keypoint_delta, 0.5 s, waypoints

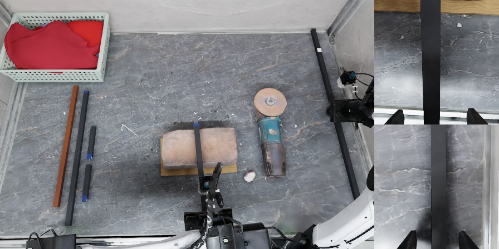R 489 762 353, 6 91 41, 100 -7 2, 44. L 50 692 22, -2 95 32, 100 0 9, 65. Camera 781, 0 93 37, 100 0 0

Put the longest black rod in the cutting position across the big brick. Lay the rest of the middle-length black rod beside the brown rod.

R500500499496501501505500502 L500499501499501503490498502
